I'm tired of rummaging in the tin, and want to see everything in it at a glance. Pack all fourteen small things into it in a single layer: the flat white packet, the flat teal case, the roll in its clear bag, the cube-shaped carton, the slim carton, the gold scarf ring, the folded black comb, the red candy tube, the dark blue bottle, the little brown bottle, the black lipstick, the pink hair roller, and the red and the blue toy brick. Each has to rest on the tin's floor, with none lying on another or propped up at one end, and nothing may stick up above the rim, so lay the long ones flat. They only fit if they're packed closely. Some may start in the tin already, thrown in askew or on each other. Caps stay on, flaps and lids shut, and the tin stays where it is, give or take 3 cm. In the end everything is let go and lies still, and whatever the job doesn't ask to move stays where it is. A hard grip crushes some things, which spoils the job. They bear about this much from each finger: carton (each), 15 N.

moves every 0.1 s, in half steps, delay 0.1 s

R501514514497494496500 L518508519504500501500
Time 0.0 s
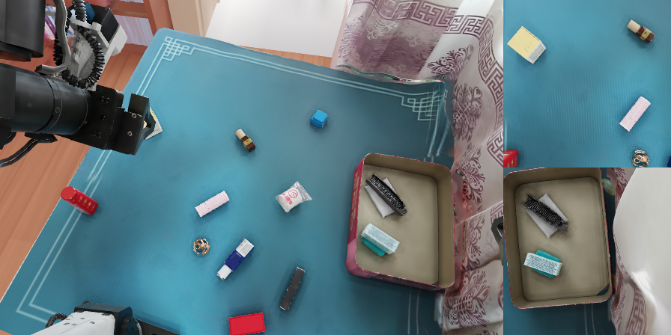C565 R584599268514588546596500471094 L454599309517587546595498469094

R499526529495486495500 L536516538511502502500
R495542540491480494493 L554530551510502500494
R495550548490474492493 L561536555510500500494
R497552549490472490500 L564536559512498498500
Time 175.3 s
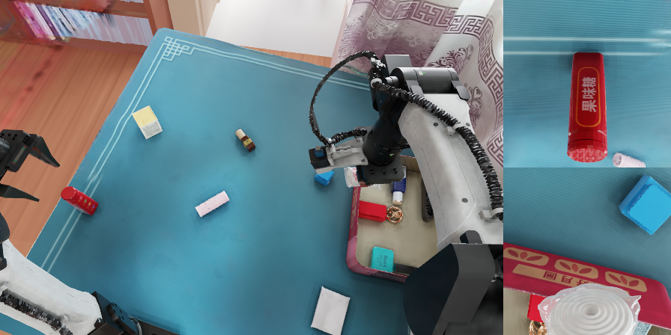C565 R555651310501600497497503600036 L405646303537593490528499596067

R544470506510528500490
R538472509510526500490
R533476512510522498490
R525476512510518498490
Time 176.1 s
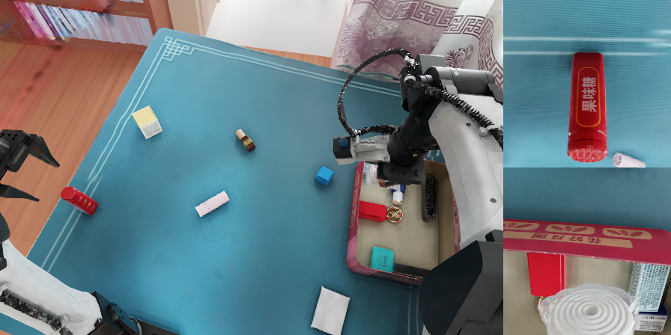C565 R563650310501600498515502599036 L405646303537593490528499596067

R522498508506512499490
R518500507506510499490
R513500506506508499490
R509500506504506499490
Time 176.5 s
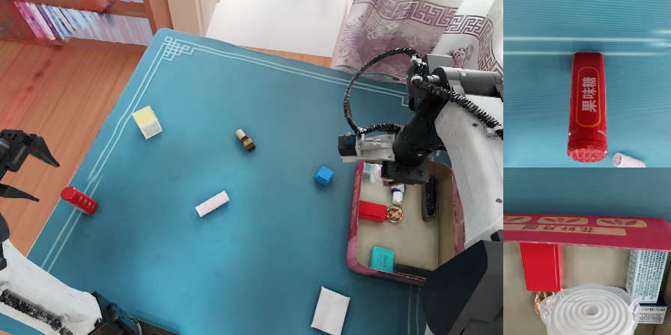C565 R566651310501600498518501598036 L405646303537593490528499596067

R507496507506506499490
R507494507506506499490
R507494507506504499490
R507494505
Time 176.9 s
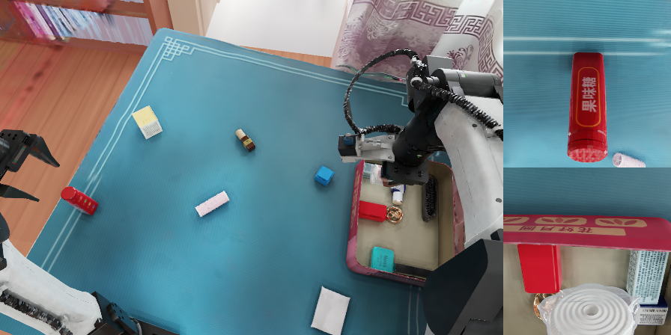C565 R566651310501600499519501598036 L405646303537593490528499596067

R505492503
R502492502
R500492500
R500492500
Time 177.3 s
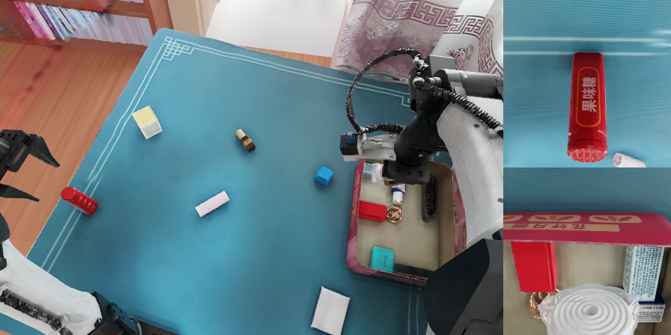C565 R567651311501600500521500598036 L405646303537593490528499596067

R500492500
R500492500
R500492500
R500492500
R500492500
R500492500
R500492500
R500494500
R500494500
R500496500
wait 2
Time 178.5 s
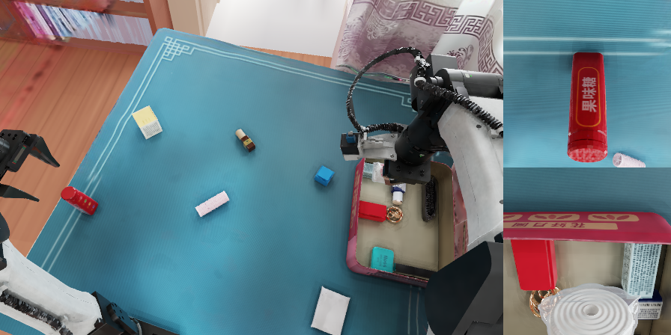C565 R567651311501600501521499598036 L405646303537593490528499596067

hold
R499516506502500500490
R499532515506500499490
R499548515
R497554515
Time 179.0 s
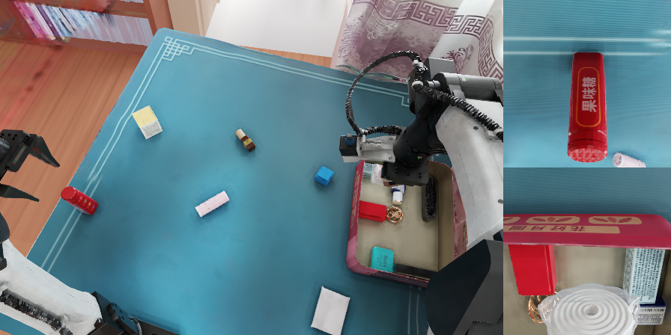C565 R566653311501600501521499598036 L405646303537593490528499596067

R494548511502500500490
R491544506500500500490
R493530507
R494524503
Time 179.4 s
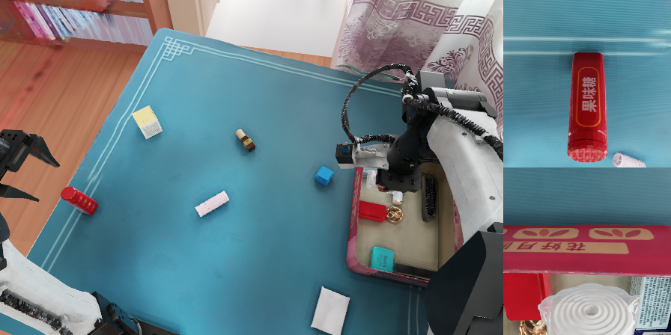C565 R566660310501600500521499598036 L405646303537593490528499596067

R495516505
R495516505
R494516503
R494514501
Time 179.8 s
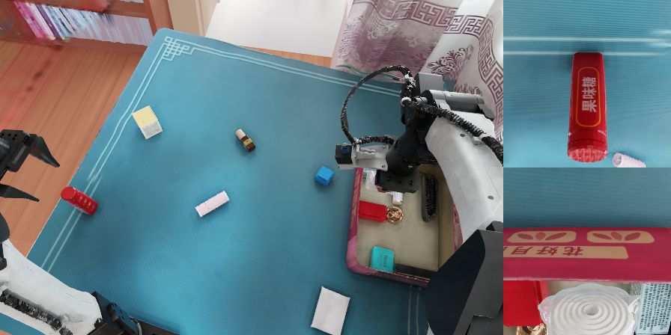C565 R567661311501600501521498598036 L405646303537593490528499596067

R495524505500500500490
R495536507
R495532507
R497532507
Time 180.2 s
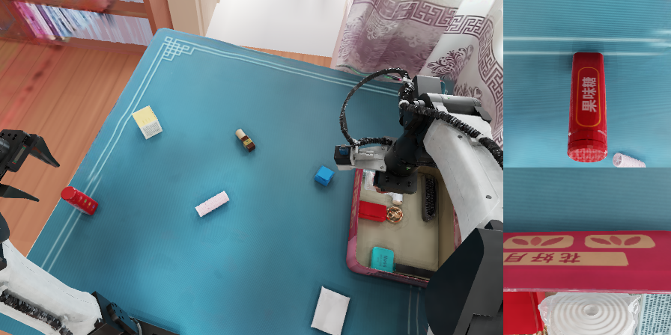C565 R566662311501600502522498598036 L405646303537593490528499596067

R497534505
R496540501
R496534501
R496534501
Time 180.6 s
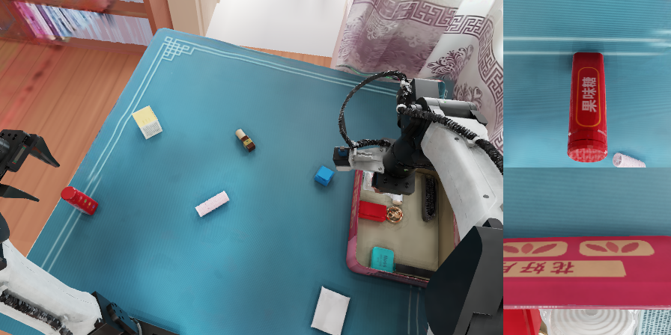C565 R566664312501600503522496598036 L405646303537593490528499596067

R495536497
R495540493492500501490
R495538493492500501490
R495532497494500501490
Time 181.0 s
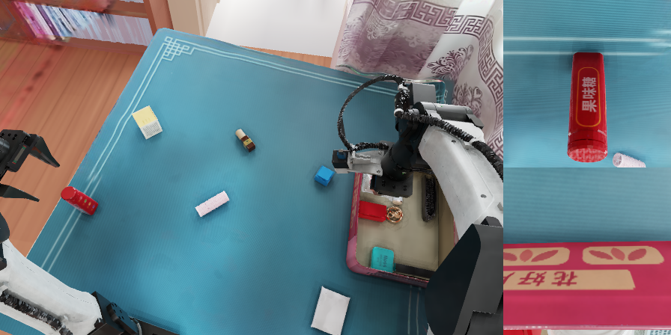C565 R566666311501600503522496598036 L405646303537593490528499596067

R495530497494500501490
R497528496494500501490
R497526496494498501490
R495526497494498501490
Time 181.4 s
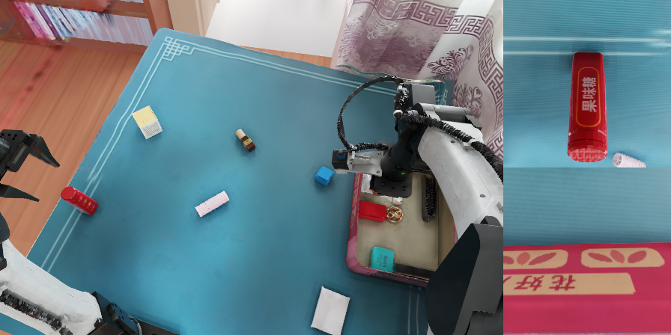C565 R566667312501600504522496597036 L405646303537593490528499596067

R497526496492498501490
R497522496494498501490
R497514496
R498502500
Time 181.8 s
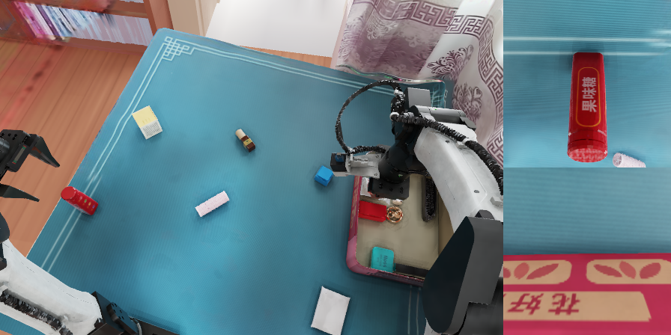C565 R566670311501600501522499598036 L405646303537593490528499596067

hold
hold
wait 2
R498498500500500500514
R498498500500500500513
